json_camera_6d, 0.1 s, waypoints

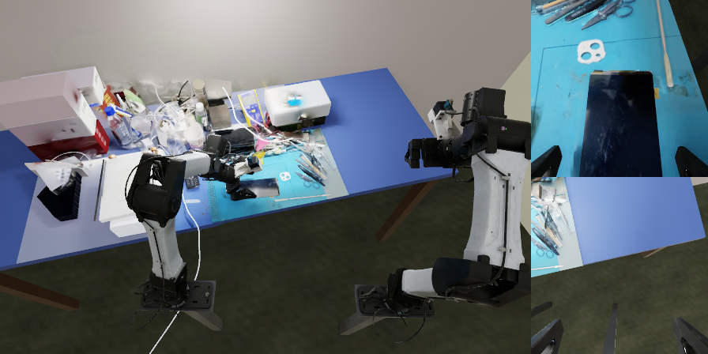R 403 -48 737, 1 8 100, 100 -1 -1, 95. L -47 24 1028, 73 31 62, 11 83 -54, 95. Camera 910, -2 -54 -84
{"right": {"position": [0.403, -0.048, 0.737], "rotation": [-0.007, -0.997, 0.080, 1.000, -0.008, -0.012], "gripper": 0.095}, "left": {"position": [-0.047, 0.024, 1.028], "rotation": [0.680, -0.460, -0.571, 0.108, 0.833, -0.543], "gripper": 0.095}}

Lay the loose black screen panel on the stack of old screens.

{"right": {"position": [0.403, -0.048, 0.737], "rotation": [-0.007, -0.997, 0.080, 1.000, -0.008, -0.012], "gripper": 0.095}, "left": {"position": [-0.048, 0.037, 1.042], "rotation": [0.686, -0.463, -0.562, 0.117, 0.832, -0.542], "gripper": 0.095}}
